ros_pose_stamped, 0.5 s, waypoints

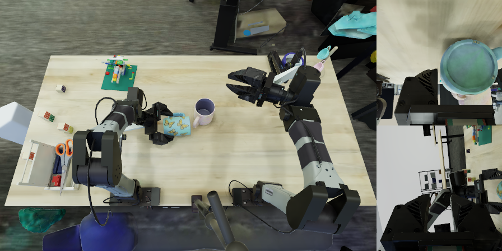R 352 -102 316, 43 90 -12, -9 -8 -99, 35. L 292 117 51, 6 -64 -77, 100 7 2, 92. Camera -14 35 863, 36 0 -93, 0 -100 0
right_pose: {position: {x: 0.3517, y: -0.1020, z: 0.3156}, orientation: {x: -0.724, y: 0.183, z: -0.132, w: 0.652}}
right_gripper: {position: 0.0347}
left_pose: {position: {x: 0.2923, y: 0.1168, z: 0.0506}, orientation: {x: 0.643, y: 0.685, z: -0.225, w: 0.257}}
left_gripper: {position: 0.0925}

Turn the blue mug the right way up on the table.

right_pose: {position: {x: 0.3519, y: -0.1020, z: 0.3156}, orientation: {x: -0.726, y: 0.182, z: -0.131, w: 0.650}}
right_gripper: {position: 0.0349}
left_pose: {position: {x: 0.2921, y: 0.1169, z: 0.0428}, orientation: {x: 0.637, y: 0.689, z: -0.239, w: 0.250}}
left_gripper: {position: 0.0930}
